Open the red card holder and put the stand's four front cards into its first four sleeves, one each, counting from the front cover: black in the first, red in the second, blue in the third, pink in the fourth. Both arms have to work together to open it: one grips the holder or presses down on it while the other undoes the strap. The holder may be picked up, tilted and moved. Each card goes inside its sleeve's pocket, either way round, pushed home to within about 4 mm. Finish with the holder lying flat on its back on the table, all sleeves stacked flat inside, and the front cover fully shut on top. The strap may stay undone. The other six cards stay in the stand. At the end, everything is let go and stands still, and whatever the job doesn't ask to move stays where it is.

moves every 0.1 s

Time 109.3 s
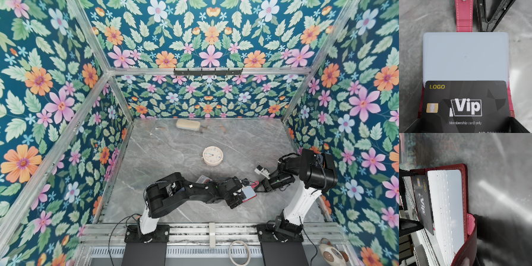C551 R574720330422559482556580520000 L551717326557578527544498410084

L497503499
L498501499
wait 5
L501499500
L502499501
L502499501
L503499502
L503499502
L503499502
L503499502
L503499502
L503499502
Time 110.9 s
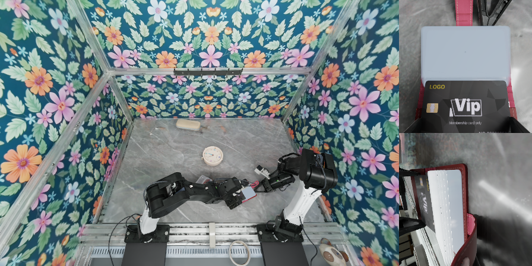C551 R574720330422559482556580520000 L551718326556579526544498410084

L503498502
L502498501
hold
hold
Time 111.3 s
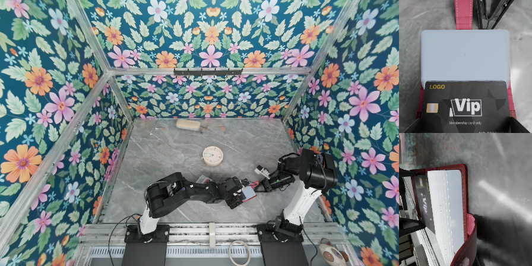C551 R574720330422559482556580520000 L551718326556578526544498410084

hold
hold
hold
L500499500
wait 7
L501499501
L501499501
L502499501
L502499501
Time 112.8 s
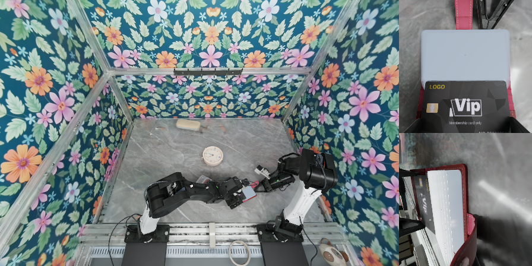C551 R574720330422559482556580520000 L551718326556579526544498410084

L503499502
L504499502
L503500502
L502501501
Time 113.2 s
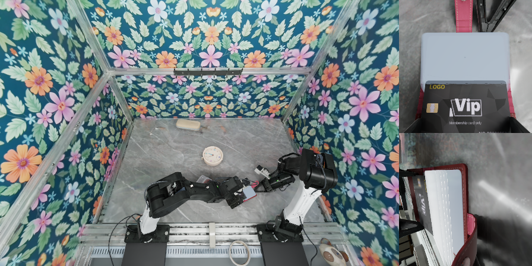C551 R574720330422559482556580520000 L552717327556579526544498410084

L501502501
L501502501
L501502501
hold
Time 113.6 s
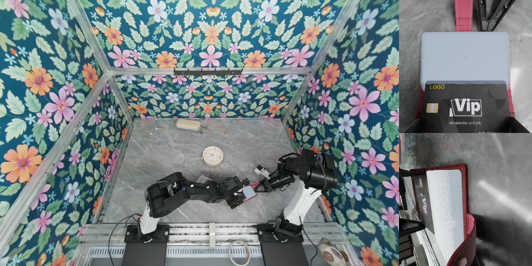C551 R574720330422559482556580520000 L552718327556579526544498410084

hold
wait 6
R499499499
R499498499
R498499499
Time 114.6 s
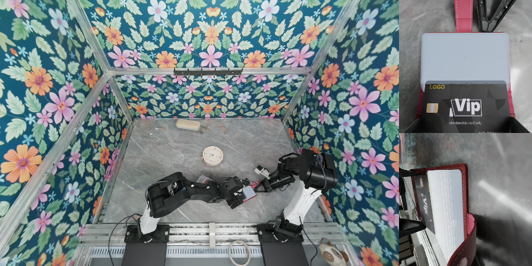C551 R574720330422559482556580520000 L552718327556579526544498410084

R498499499
R498500499
R498500499
R498501499 L501500501
R498502499 L502500501500500499490
R498502499 L503500501
R498502499 L504500502501500498490
R498502499 L505500502501500497490
R498502499 L506500503502500496490
R498502499 L507500503502500496490
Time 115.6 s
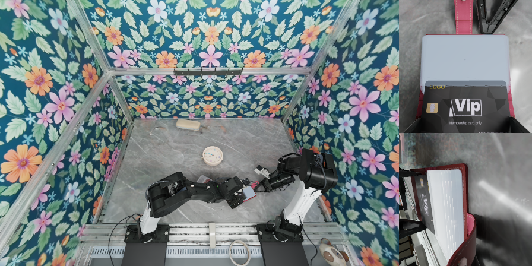C551 R574720330422559482556580520000 L553718327556578527544498410084

R498502499 L507501503502500495490
R498502499 L508501504503500494490
R498502499 L508501504503500494490
L506502502503500494490
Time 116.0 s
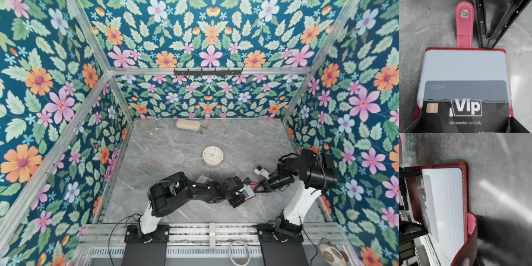C551 R573720329421559482556581519000 L555717328561574529545499410084

L504504501502500495490
R502502501 L502504501502500495490
R502502501 L502504501502500495490
R502502502 L502504500502500496490
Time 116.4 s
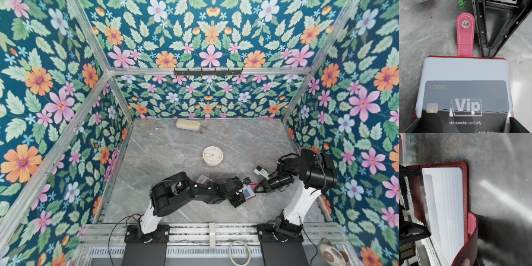C551 R573720329421558481555581519000 L557717329564570531545498411084

R502502501 L503504500502500495490
R502501502 L501503500501500497490
R502502501 L498504499
R502501501 L497503499
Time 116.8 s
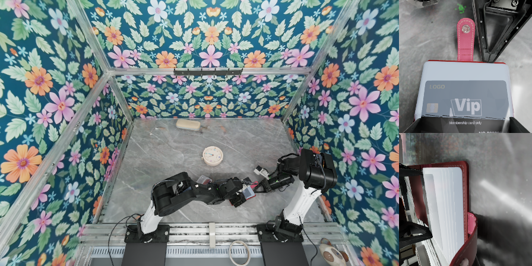C551 R573720329421558481555581519000 L558717330566568532545498411084

R502501501 L497503499
R502501501 L497503499
R502501501 L498503498
R501501501 L498503498
R501501501 L498503498
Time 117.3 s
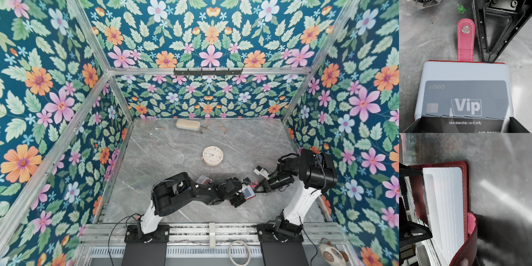C551 R573720329421558481555581519000 L558717330567567532545498411084

R501501501 L498502499
R502501501 L498502499
R501501501 L498502499
R501501501 L498502498
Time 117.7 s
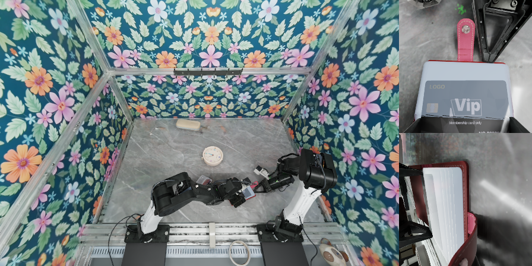C551 R573720329421558481555581519000 L558717330567567532545498411084

L498502499
R501501501 L498502499
R501501501
L499501499
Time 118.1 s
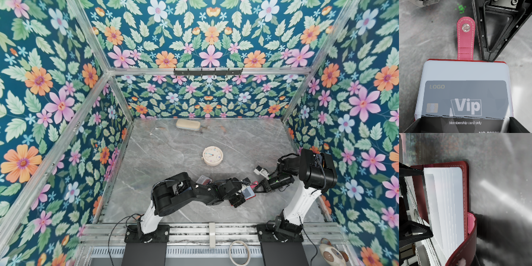C551 R573720329421559481555581519000 L557718329567567532545498411084

hold
hold
hold
hold
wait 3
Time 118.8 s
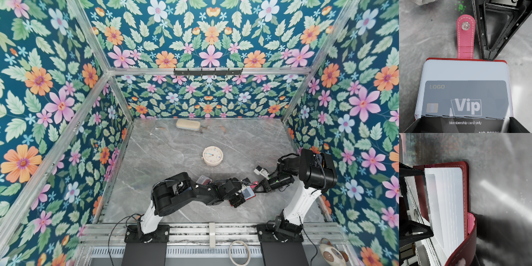C551 R573720329421559481555581519000 L557718329566568532545498411084

hold
hold
hold
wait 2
R502497502500500500514
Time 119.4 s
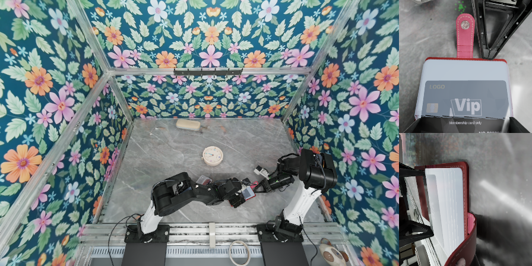C551 R573720329421558482555581519001 L557718329566568531545498411084

R503493503500500500507
R504490505500500500507 L501499500501500497490
R505490506 L501499501503500494490
R503485505499500501510 L501499501504500492490
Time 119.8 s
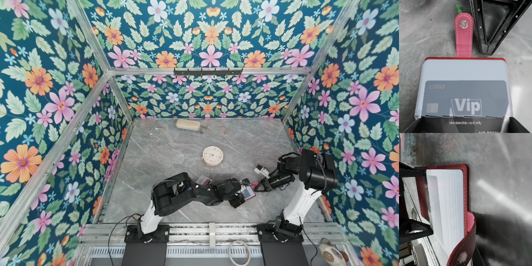C551 R574719330423561481557579523009 L557718329568566532544498410084

R502482502498501502509 L502498501504500492490
R500481500497502502505 L503497501504500492490
R498480498496502503509 L504497502504500492490
R495477496494503505509 L504497503504500491490
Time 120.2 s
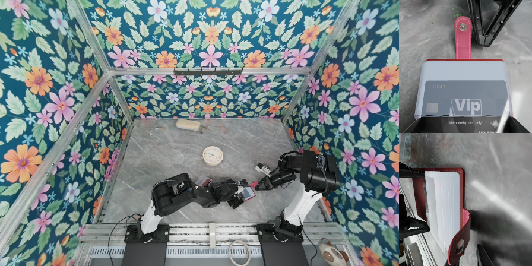C551 R576718332426565483560576527021 L556718329571562533544497410084

R494476495493503506505 L504497503504500491490
R493476494492503507500 L504496502504500491490
R493477492492504507500 L505496502505500490490
R492479492492504507500 L505496502506500488490
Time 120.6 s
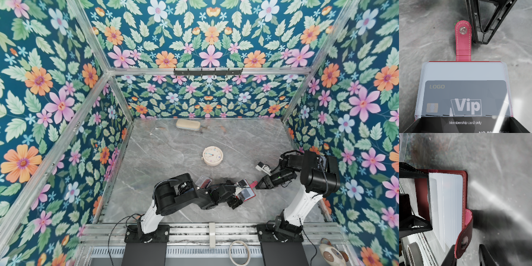C551 R576716333426565483560575528024 L556718329575556535544497410084

R492480492492504507500 L505496502505500490490
R492482492491503507500 L504495502504500492490
R491482491491504507500 L504495503503500495490
R492483491491504507500 L503495503503500496490
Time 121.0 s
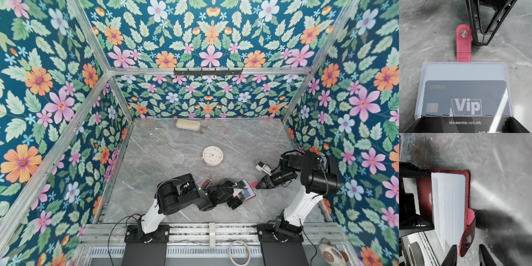C551 R576716332426565483560575528024 L556718329578551536544496410084

R492484492492504507500 L503495502502500497490
R492485494493503507500 L503496501502500497490
R493488495494503506500 L502497501502500498490
R495491496495502504500 L501498502
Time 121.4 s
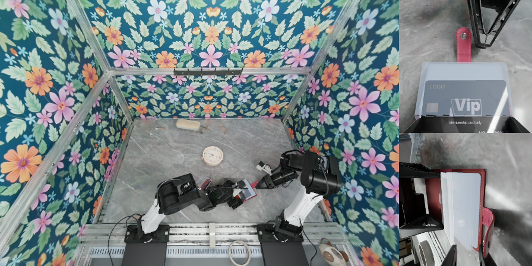C551 R575713331423561482557579523024 L557717329579549537544496410084

R497495497497501502500
R499498498
hold
hold
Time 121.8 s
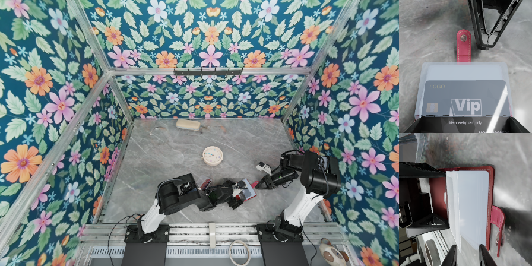C551 R574711331422559481556580520024 L557717329580548537543497410084

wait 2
R495501498
R491502496500499500500
R486502494
R484504493500498500500
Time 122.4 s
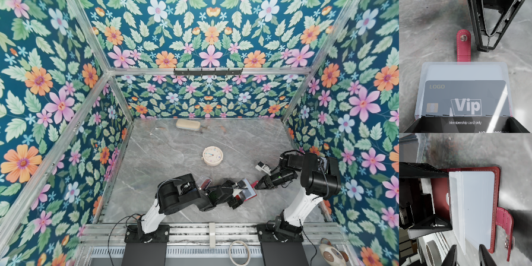C551 R572711330422559481556580520024 L557717329580548537543497410084

R483505493
R484505495501498500500
R489509497 L500501500498500503490
R494512499 L500501500497500507490
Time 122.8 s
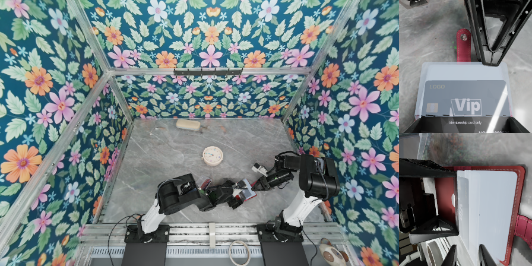C551 R568711328422559479556580522024 L557717329579549536543497410084

R498512500 L500501500497500507490
R499513499500500500492 L502497500497500507490
R499515498499500501492 L500497500496500508490
R499515497499500501495 L500495500496500508490
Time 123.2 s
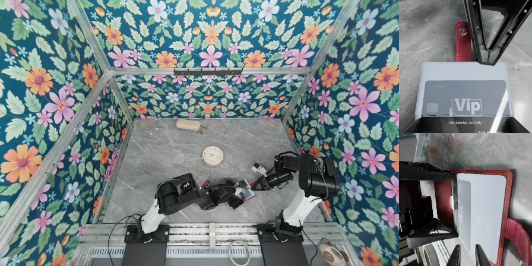C551 R568713329422560480556580522016 L557719329576554535544497410084

R499516496499500501495 L499496499496500509490
R499518496499499500495 L499495499495500510490
R500518497 L499495499495500509490
R500516497 L498496499496500507490
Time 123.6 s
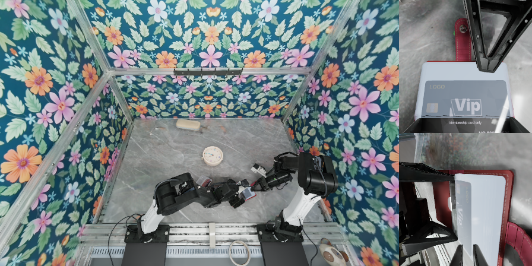C551 R568714329421558480554581521012 L558719329572561534544498410084

R501514498 L498496498497500505490
R501514498 L498496498498500503490
R502514498 L498496498498500503490
R502513498 L498496498498500503490
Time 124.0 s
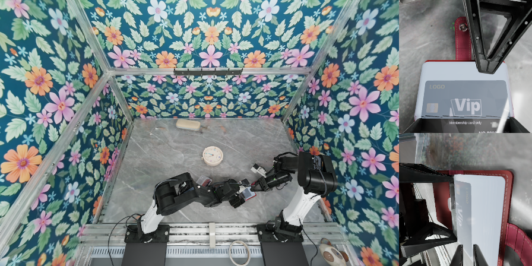C551 R568715329420557480554582520012 L558719329571563533544498410084

R502513498501498498500 L498496498
R503512498502498497500 L498496499
R504511498502498496500 L499496500
R505509499502497496500 L501496500
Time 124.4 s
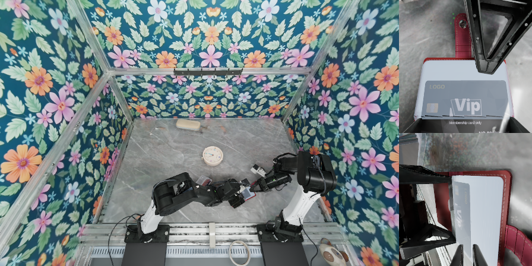C551 R567715329419555481552583518011 L557719329569565532544498410084

R505509499502497495500 L502496500
R506509499502497495500 L502496500
R506509499502497495500 L502496501
R506509499502497495500 L502496501
R505508499502497495500 L502496500
R505508498502497495500 L502497500
R505508498502497495500 L502497500
R506508499502497495500 L502497501
R506508499501497495500 L502497500
R507504499501497495500 L502497500
R508500500502497495500 L502497500
R510497501502497495500 L502497501
R511494502502496495500 L502497501
R514492503502496495508 L502497500
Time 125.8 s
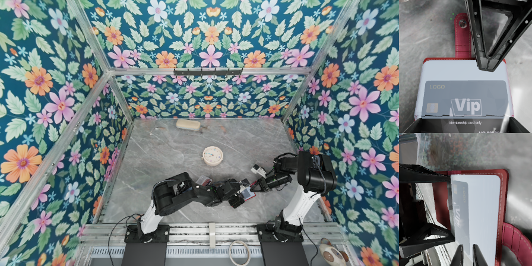C551 R568715329419556480553583519013 L557719329568566532544498410084

R514491503502496496508 L502497500
R512491503502497496505 L502497500
R509489502501498499506 L501499501501500497490
R507486501499499500506 L499503500502500496490
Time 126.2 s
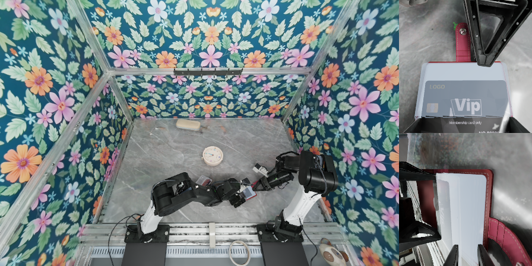C551 R572716330423561480556579523022 L558716329571562533544497410084

R507484502 L498505499502500495490
R504485500 L497507499503500493490
R501486499497500502500 L498507500504500492490
R499487496497500503500 L498508500505500491490
